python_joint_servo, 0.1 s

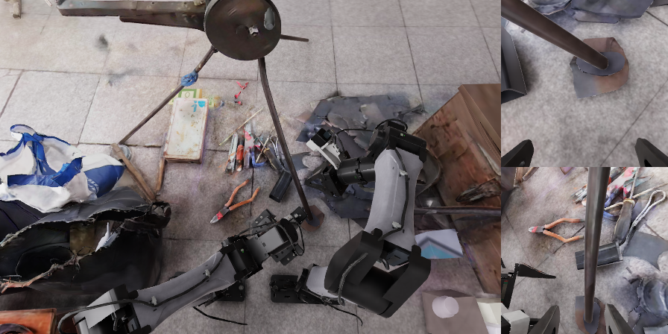R joints -23 90 77 -85 -38 -72, 267 -132 174, 14 62 -77, 74 -58 -34, 41. L joints -59 54 21 -18 -6 -8, 151 -70 51, 42 -47 -78, -75 -66 0, 92. Camera 19 24 823, 39 1 -92, 3 -100 0
right.servo_j([-0.401, 1.574, 1.349, -1.484, -0.660, -1.251])
right.gripper.move(0.041)
left.servo_j([-1.027, 0.944, 0.365, -0.314, -0.106, -0.143])
left.gripper.move(0.092)

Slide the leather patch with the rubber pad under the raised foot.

right.servo_j([-0.400, 1.584, 1.352, -1.484, -0.621, -1.257])
